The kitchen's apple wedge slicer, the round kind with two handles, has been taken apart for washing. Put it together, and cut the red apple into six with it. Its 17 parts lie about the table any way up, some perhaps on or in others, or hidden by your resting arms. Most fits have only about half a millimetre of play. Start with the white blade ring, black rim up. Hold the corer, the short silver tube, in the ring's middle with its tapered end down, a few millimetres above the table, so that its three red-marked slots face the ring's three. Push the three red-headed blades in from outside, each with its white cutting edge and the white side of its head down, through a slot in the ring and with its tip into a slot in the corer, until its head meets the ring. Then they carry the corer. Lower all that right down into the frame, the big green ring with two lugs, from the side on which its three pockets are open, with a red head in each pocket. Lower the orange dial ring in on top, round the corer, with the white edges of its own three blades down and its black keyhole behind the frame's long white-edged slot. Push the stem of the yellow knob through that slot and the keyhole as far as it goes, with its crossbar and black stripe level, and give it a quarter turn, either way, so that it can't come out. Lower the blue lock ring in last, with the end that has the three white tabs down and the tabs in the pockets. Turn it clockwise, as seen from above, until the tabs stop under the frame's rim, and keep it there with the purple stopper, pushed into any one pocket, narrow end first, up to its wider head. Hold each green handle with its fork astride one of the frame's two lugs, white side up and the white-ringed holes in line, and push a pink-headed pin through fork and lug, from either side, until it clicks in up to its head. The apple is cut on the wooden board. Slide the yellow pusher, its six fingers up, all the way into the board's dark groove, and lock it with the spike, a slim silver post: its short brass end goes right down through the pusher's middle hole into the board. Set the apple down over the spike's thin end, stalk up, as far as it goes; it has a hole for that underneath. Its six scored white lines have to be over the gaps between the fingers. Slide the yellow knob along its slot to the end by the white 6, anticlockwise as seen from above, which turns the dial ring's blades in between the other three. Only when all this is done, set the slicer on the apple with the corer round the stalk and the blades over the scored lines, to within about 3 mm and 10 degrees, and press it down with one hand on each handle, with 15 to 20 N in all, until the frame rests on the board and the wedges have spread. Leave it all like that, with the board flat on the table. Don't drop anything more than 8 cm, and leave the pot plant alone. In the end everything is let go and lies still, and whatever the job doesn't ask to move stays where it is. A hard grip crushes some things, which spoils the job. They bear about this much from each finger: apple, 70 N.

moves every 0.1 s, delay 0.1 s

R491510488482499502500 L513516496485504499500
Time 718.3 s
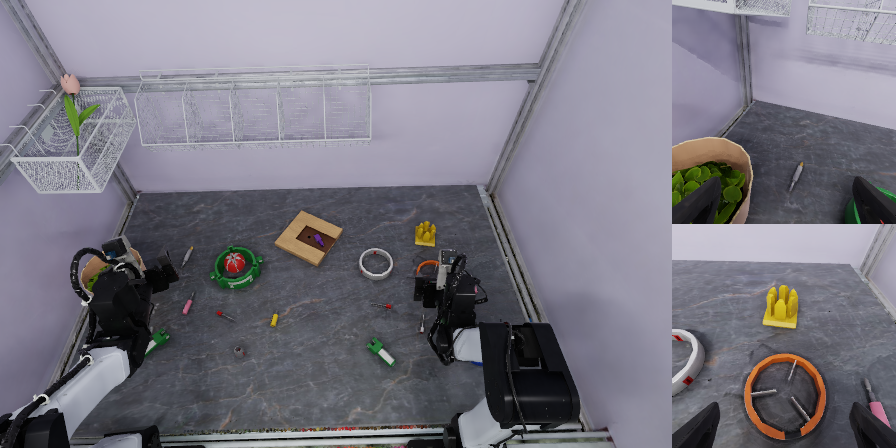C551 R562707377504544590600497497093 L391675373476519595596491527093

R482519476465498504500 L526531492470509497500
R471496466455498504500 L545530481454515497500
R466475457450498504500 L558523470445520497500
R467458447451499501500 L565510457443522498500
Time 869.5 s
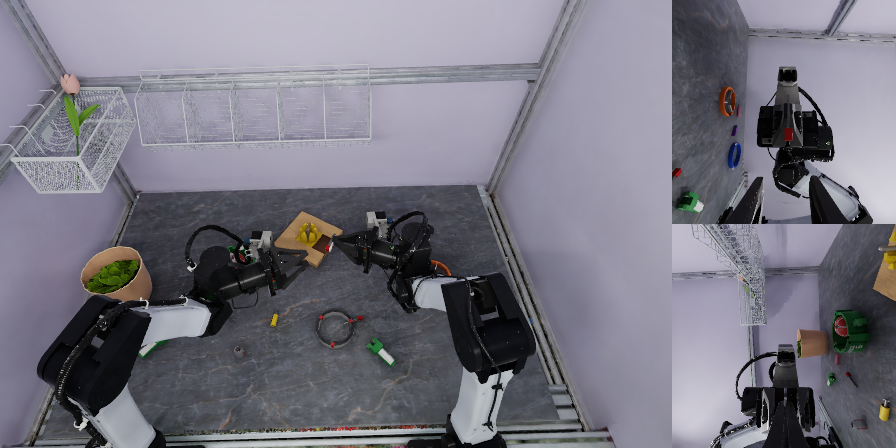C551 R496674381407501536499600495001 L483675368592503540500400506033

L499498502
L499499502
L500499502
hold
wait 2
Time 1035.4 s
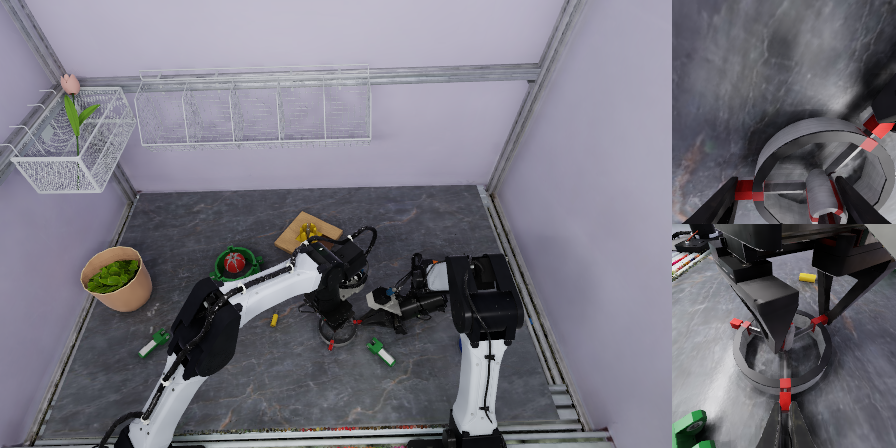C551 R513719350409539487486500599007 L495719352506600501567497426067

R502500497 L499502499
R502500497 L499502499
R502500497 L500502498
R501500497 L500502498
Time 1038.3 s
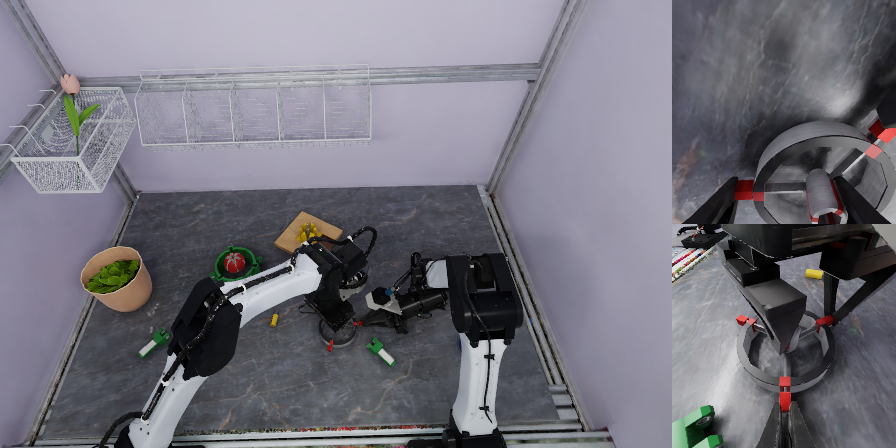C551 R514718349411542483482502598007 L495719352507600501567496426067

R497500501
R497500501
R497500501
R497500501
R498500501
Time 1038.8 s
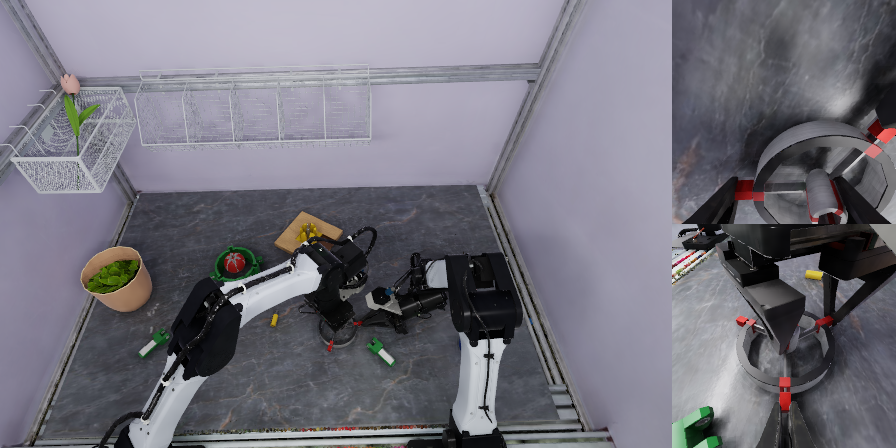C551 R513718349410541483482502598007 L495719352507600500567496426067

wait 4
R499499501
hold
hold
R499500501
R499499500
hold
hold
R499500501
R499499501
R499499500
hold
R499499500
hold
hold
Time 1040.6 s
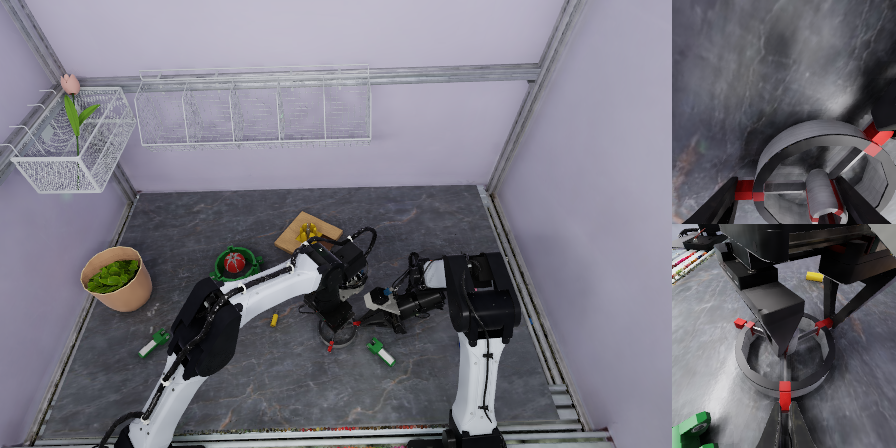C551 R512718349410541482482502598007 L495719352506600500567496426067

hold
hold
hold
R502499501
R502499501
R502499501
R502499501
R502499501
R501499501
R502499501
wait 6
R501499500500501500516
R500499500500501500516
R500499500500500500513
R500498502
R500498502
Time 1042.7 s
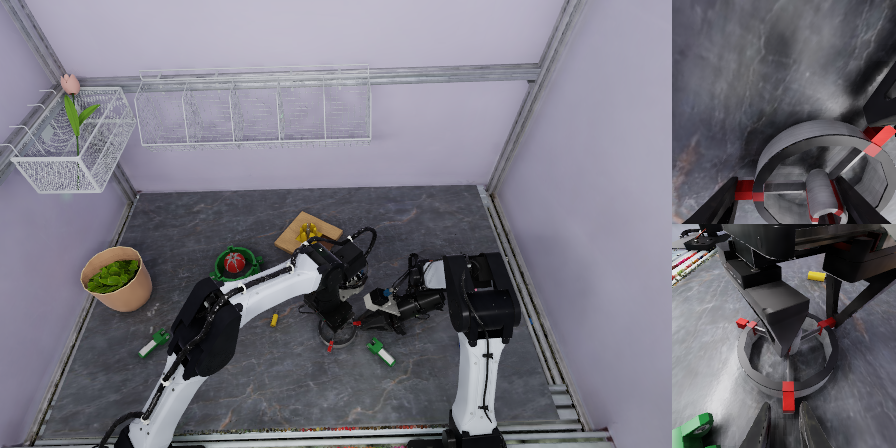C551 R512719349410541482482502598021 L495719352506600500567496426067

R500498502
R500498502
R500498502
R500498502
R500498502
R500498502
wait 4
R512492495497499500500
R524485491495498500500
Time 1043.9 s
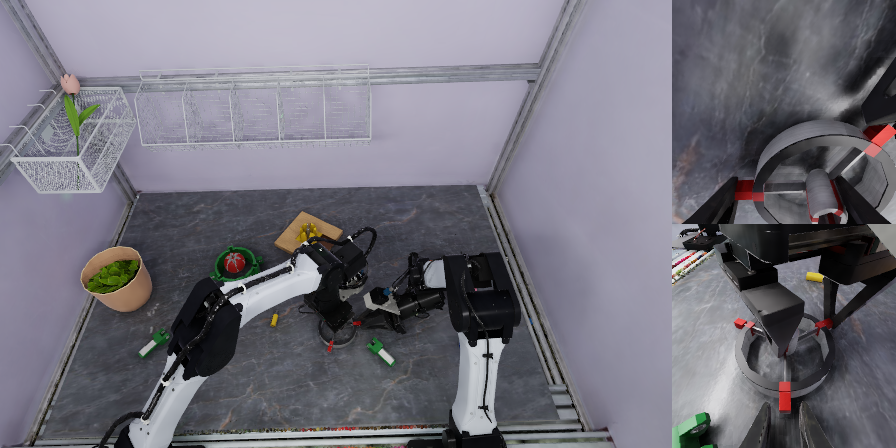C551 R512718349410541482481502598021 L495719352506600500567496426067

R525468493493499500500
R518456491492500499500
R521451465480496486500
R529448442469492474500
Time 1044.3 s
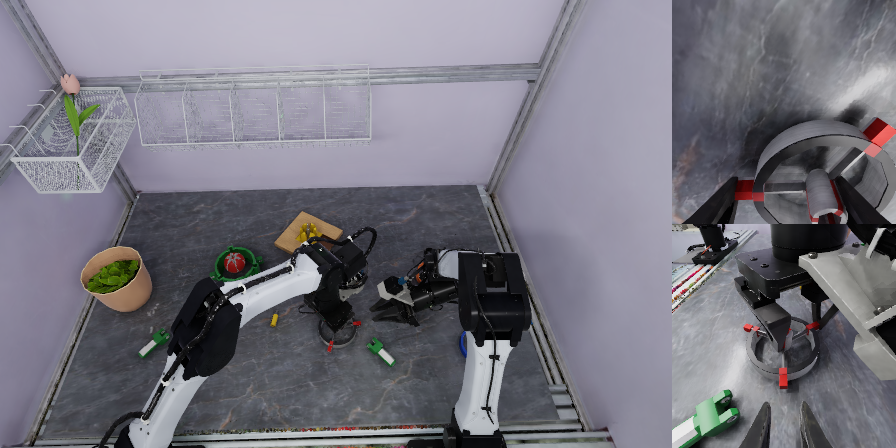C551 R519711351409539483484504599021 L495719352506600500567496426067

R537460431458495459500
R541472429451501447500
R540484436458511438500
R538488444467518433500
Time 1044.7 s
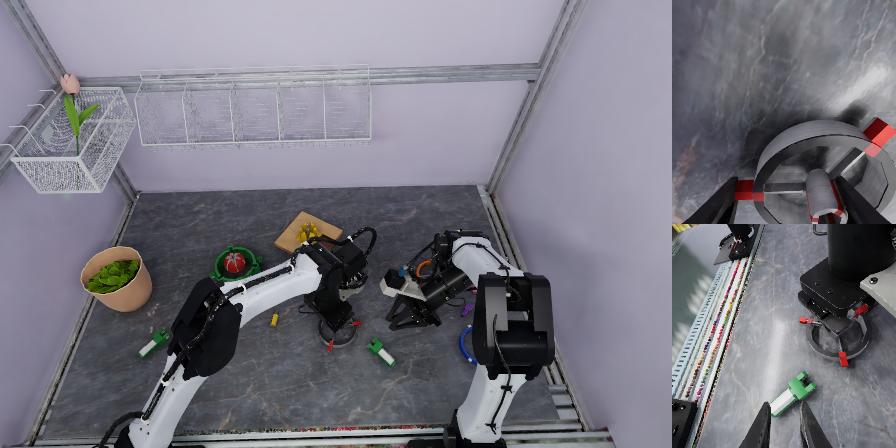C551 R527695337424558469486532594021 L495719352506600500567496426067

R534488450479527432500
R533489455488534433500
R530494463496543436505
R527498470501548438505
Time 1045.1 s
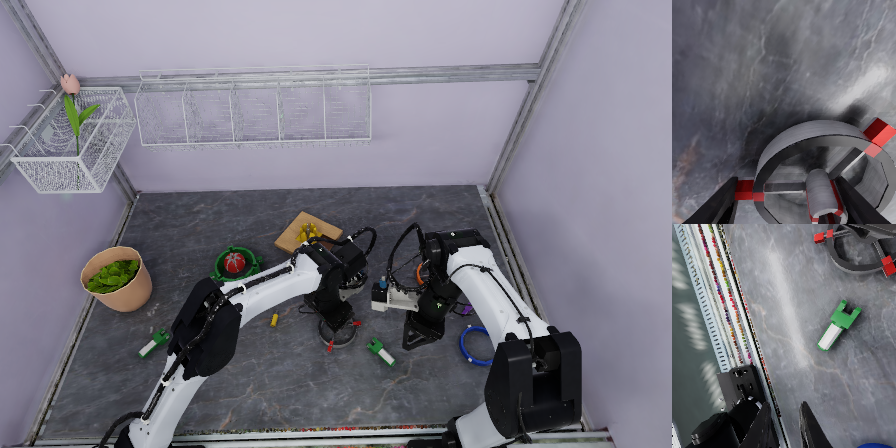C551 R533687322468589469534542584022 L495719352506600500567496426067

R521503482511553443500
R515504492520555447500
R506506502531554452500
R498506510539553455500
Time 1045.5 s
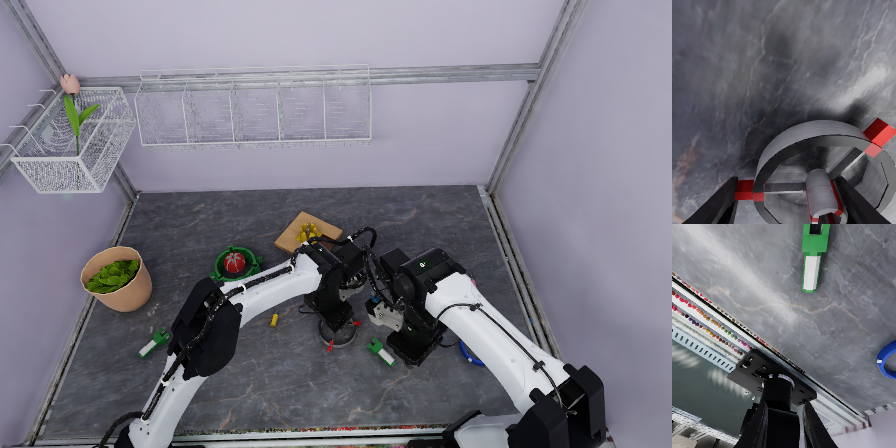C551 R535685314502598480573512568026 L495719352506600500567496426067

R485510520550550466500
R473513528558548475500
R459515534567543491500
R448516539573538504500
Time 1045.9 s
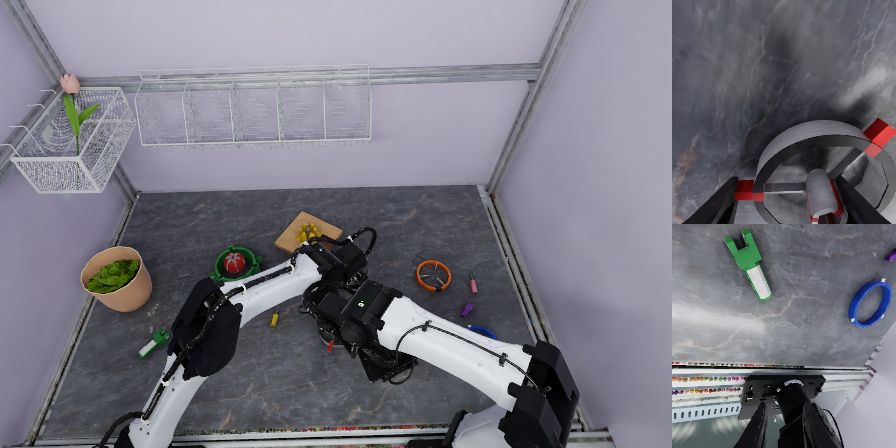C551 R528688313537592510588462528026 L495719352506600500567496426067

R438519541574532518500
R433520542572527526500
R427526541564520532500
R422530539557514535500
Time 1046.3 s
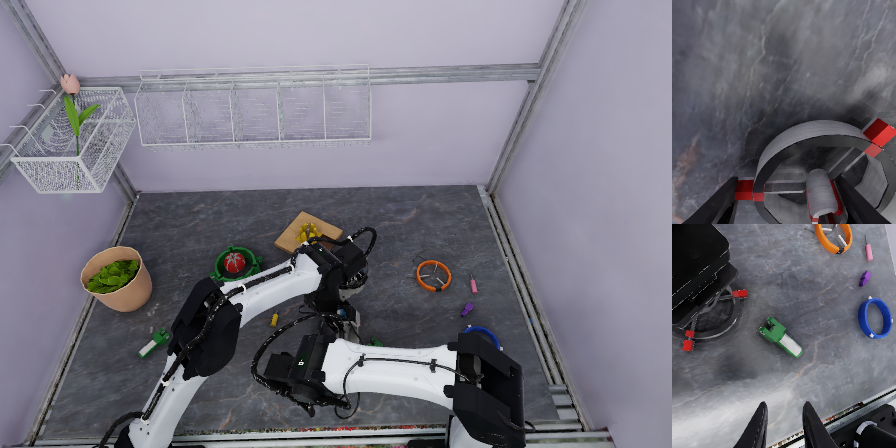C551 R513694319540578548592463484026 L495719352506600500567496426067

R436536532543507528500
R451538526531503521500
R473533518520501511500
R490529511513499502500
